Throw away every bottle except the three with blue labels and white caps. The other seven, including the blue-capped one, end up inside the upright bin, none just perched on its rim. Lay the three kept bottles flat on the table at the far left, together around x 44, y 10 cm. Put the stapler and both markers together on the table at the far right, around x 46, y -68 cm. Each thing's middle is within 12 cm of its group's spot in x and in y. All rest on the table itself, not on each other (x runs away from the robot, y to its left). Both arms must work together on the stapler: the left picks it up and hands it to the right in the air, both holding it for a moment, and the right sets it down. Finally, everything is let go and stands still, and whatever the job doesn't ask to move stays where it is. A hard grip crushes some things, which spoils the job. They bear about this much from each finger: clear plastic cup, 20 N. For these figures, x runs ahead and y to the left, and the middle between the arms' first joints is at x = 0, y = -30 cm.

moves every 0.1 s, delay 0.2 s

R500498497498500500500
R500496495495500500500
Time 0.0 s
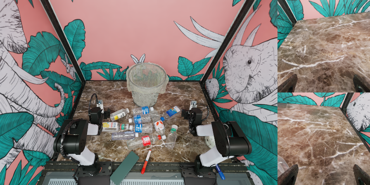C550 R599695379527545585596486477091 L430696382487545588599515507091

R499486491492499499500
R498474490491499499500
R490467488490495498500
R483469483488491496500
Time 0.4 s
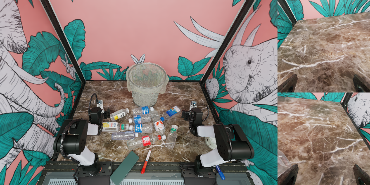C550 R599695377527551582596484478091 L430696382487545588599515507091

R467485468480483492500
R455496457475476490500
R446501451473470487500
R444502448473466486500
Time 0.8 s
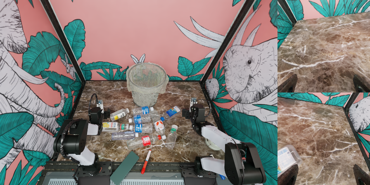C550 R593684372521556580597479490091 L430696382487545588599515507091

R444501450475464485500
R446500452477464485500
R447499454479464485500
R448498456481464485500
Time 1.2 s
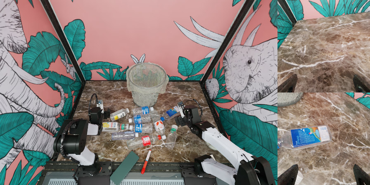C550 R573683359502572569590469530091 L430696382487545588599515507091

R449499457483463484500
R450502457483463483500
R451504457484463482500
R451504457484463481500
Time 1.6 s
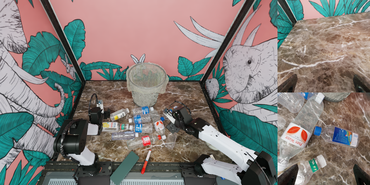C550 R554681348488583554565466568091 L430696382487545588599515507091

R452505457485463481500
R452505456485463480500
R454506456486465479500
R455507457487466479500
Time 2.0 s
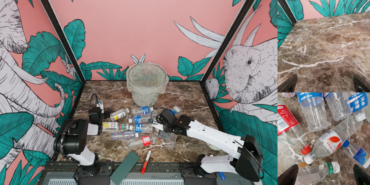C550 R535683336485592536527469591091 L430696382487545588599515507091

R461511463489471482500
R467514469491476484500
R477516481494484490500
R483516491497491495500
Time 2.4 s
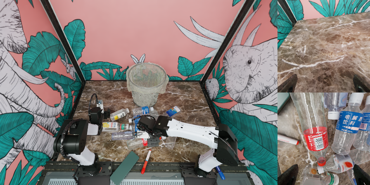C550 R516686325491597522489477597091 L430696382487545588599515507091

R495510495498496496500
R500504497498498497500
R502501496498499497500
R502500496498499498500
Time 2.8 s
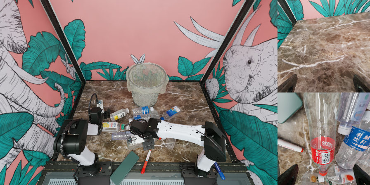C550 R510690322495598518479481596091 L430696382487545588599515507091

R502500496
R502500496498499498500
R502500496498499498500
R502500496498499498500
R502500497
R502500497
R503501497
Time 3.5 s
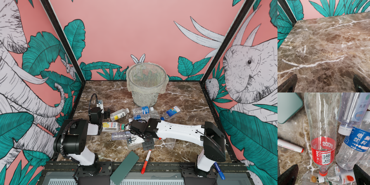C550 R510690322495598518479481596091 L430696382487545588599515507091

R503501498
R502500499
hold
hold
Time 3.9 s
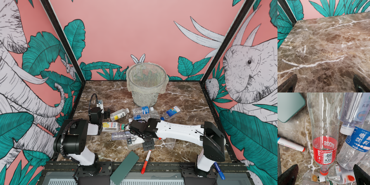C550 R511691321496599517478483596091 L430696382487545588599515507091

hold
hold
R494507503501500501500 L500498497497500500500
R489514506502499503500 L500497495495500500500
R485526509503499504500 L500487491492500499500
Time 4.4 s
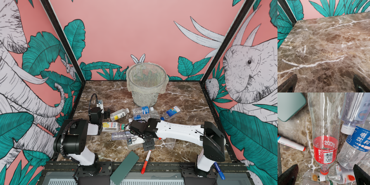C550 R511691321497599516478483596091 L430696382487546588599515507091

R483536512503499505500 L500475490491499498500
R490540510502499503500 L502469487489495491500
R495540510 L503473482486491484500
R499530507501500501500 L504488472481484475500
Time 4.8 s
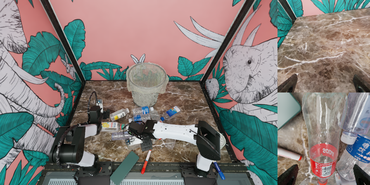C550 R507698323495598517477482596091 L430691380487551585599514507091

R501522507 L506500465477479468500
R503514505501502500500 L507506462475475466500
R506509502500502499500 L508505461474472465500
R507507502500502498481 L508503461475469467500
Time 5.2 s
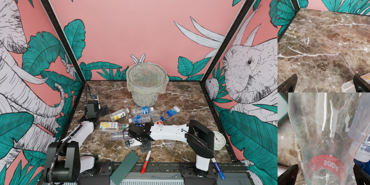C550 R507707324495598517475482595091 L430683375488564576598494521091

R507506502500501499481 L508501461475467469500
R507506502500501499470 L508502461475466472500
R506506502500501499479 L508504461474465474500
R506506502500502499488 L508507461473463477495
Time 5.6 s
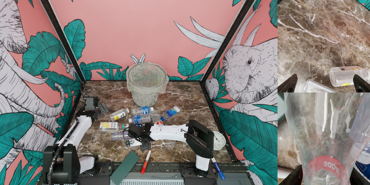C550 R507707324495598517475482595068 L432682367492581558582472550091

R506506502500502499490 L508507461472462479495
R511494501499502497482 L508507461472461482500
R516483499499502495482 L508507461472460484500
R519460502499504496482 L508508462473461487500
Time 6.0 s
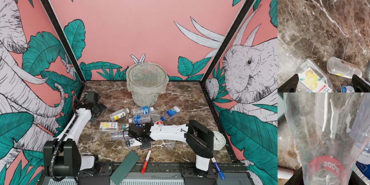C550 R507707324495598517475482595062 L433682360495593536552471580086

R518438506500505499490 L508509464474463489500
R507424513503506506490 L507511471478469492500
R501423517506506510490 L506512476482474495500
R500440514505506510490 L504516485488483497500
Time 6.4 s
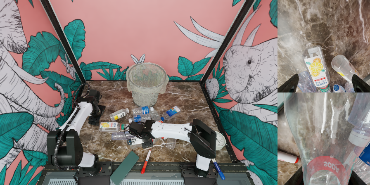C550 R511699325499599516477485596062 L435685353499599514517486598086

R501456511504505508490 L503518492492491498500
R501472508503504506490 L503514491493497499500
R498479505503503505490 L502511486492500499500
R497482503503502505490 L502506485492500500500
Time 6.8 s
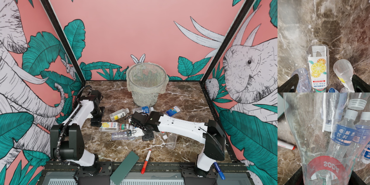C550 R510684330491598520483479596062 L436689352500600506501494600086

R497482503503502505490 L502504485493500500500
R497482503503502505490 L502504485493500500500
R497482503503502505490 L502504485493500500500
R497482503503502505490 L501504484493500500500
R497482503503502505490 L501504485493500500500
R497484502503501505490 L501504487494500500500
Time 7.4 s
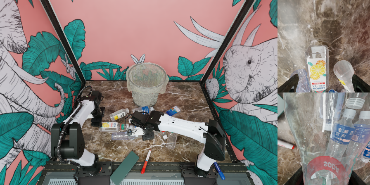C550 R510683330491598520484479596062 L436690352500600506500494600086

R499489501502501503490 L501502489495500500500
R500495501 L501502492496500500500
L500501495
R500502500 L500501498
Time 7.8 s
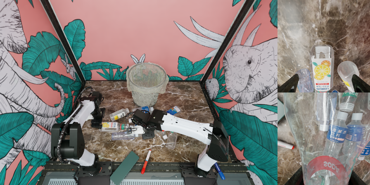C550 R509679330487597522486476596062 L436691350500600502501498600086

R500502500
R500502500
R500502500
R500502500
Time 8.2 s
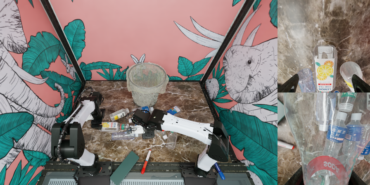C550 R509678330487597522487476596062 L436691349500600500500500600086

R500502501
R500502501
R500502501
R500502500
R500502500
R500502500
R500502500
R500502500
R500502500
R500502500
R500494505501502502490 L500511508503500500500
R501485510502504505490 L500523514506499500500
R502465522504509510490 L500538516507499500500
R504448531506514515490 L499545517508499499500
R504429540509517521490 L499538512506499500500
R505418542511518525490 L499528507503500500500
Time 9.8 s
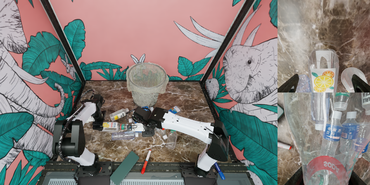C550 R509675335485596525492474596062 L436699349500600501500499600086

R506412543512517526490 L500513504502500500494
R505412543513517526490 L499505499500500500494
R505414542513515525490 L499501498499500500482
R505415541513514525490 L499501499499500500485
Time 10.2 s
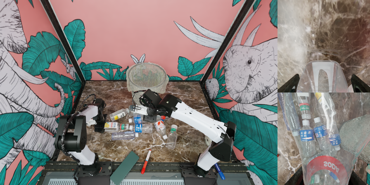C550 R510652350471587540518464592062 L436709349500600501500499600082

R504417544514514525490 L499501499499500500472
R501421547513514526490 L499500499500500500479
R497428553513513527490 L499500499500500500486
R494429559514513529490 L499500499500500500487
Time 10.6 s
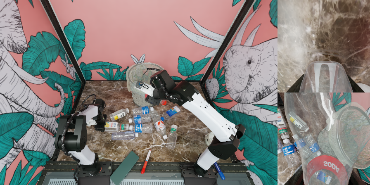C550 R513625365460570559542457580062 L436709349500600501500499600060

R491431567517513534490 L499490494498500500478
R487431573519512539490 L500481489496501500478
R486445575519510541490 L502461488496503500478
R484454576520509543490 L504442493499506500490
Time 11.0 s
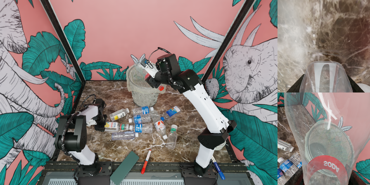C550 R514608384457552574564461566062 L436709348500600499500501600060

R485478570517506541490 L510426505507512499490
R485496565515504540490 L516421510511518499490
R487518557512502535490 L523422517516523500490
R489527550510501531490 L527424523520527500490
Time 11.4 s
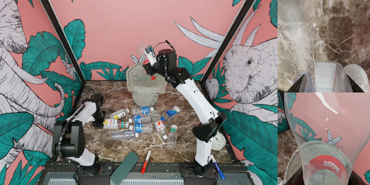C550 R513608408455531584583478552062 L438693350501600502505498600060

R492529535509500523490 L530426528524528500490
R494526524509500517490 L530425531526529501490
R496515512509499512490 L532423534528528501490
R496508507509499508490 L534421535530528501490
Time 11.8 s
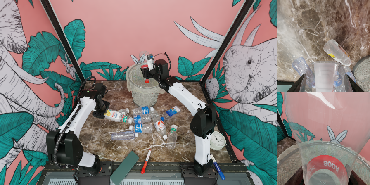C550 R512631423455526586588496547062 L446670358504598522529478593060

R498497504508498506514 L532426533529525501490
R499492502506498504508 L530431531527523501490
R499487502506498504526 L526441528524518501490
R499487501506498504518 L523448527522515501490
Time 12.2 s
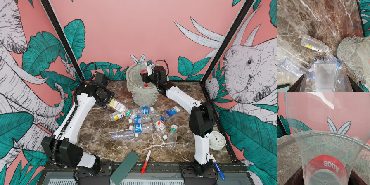C550 R511641424455526586588499547067 L456649367512589544551457574060

R501483495504499503511 L518460522518511500490
R505479490502499503500 L514466520515508499490
R512476478494500501500 L509473516513505499490
R519472467487501500500 L507477513511503498490
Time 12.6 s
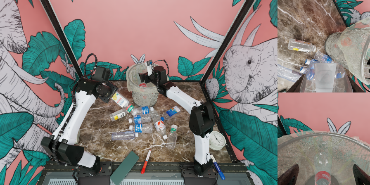C550 R511641424455526586588499547089 L462638372517583553560448561060

R526461457482504500500 L506479511510503498490
R529449454481506501500 L506480511510502498490
R531449450482508503500 L506480511510502498490
R534460446481509503500 L506480511510502498490
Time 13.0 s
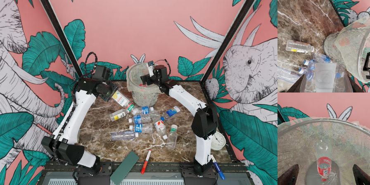C550 R515641417458543580589503545089 L463637372518582554561448559060

R541480437478511503500 L505481510509502498490
R545490431477513503500 L503485507507502499490
R547500428478515504500 L502490504504501499490
R547509429479516504500 L501496501
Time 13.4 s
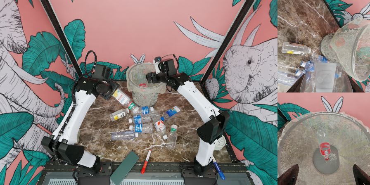C550 R525632402465559573593513535089 L464634375519579559561444555060

R544525434478517503491 L500498500
R540536440477518502491
R537546447477520501490
R535550451478520500495
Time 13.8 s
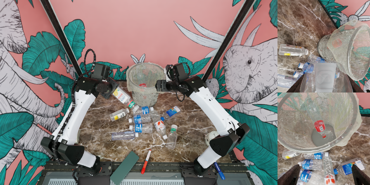C550 R538636381474574562597520517083 L464632376520577561561442553060

R534553456480521500492
R532553459482521499495
R531554463484521498492
R530556465486521497495
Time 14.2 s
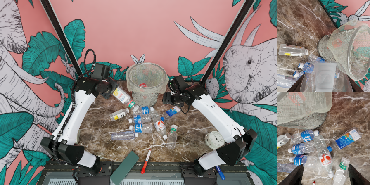C550 R549654365487589544598518493072 L464632376520577561561442553060

R528556468487520496492
R526555471489519496494
R520547481494516497493
R516542488497512498500
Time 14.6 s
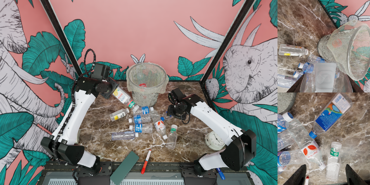C550 R558674351500597525596507471062 L464632376520577561561442553060

R510531497500507499500
R506524502502504500500
R504515502501502500500
R505511498500501499500
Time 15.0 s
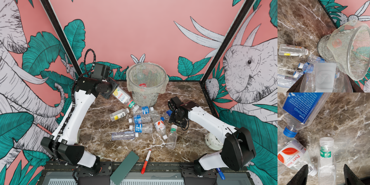C550 R563688346506599516592501461057 L464632376520577561561442553060

R505507497
R505506496
R504505497
R504505498
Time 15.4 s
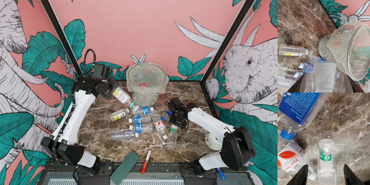C550 R563690346506598516592501460057 L464632376520577561561442553060

R504504498
R504505497
R504503498
R502501499
hold
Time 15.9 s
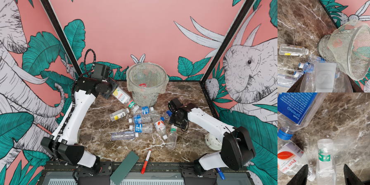C550 R564691345507599516592500460057 L464632375520577561562442553060

hold
hold
hold
hold
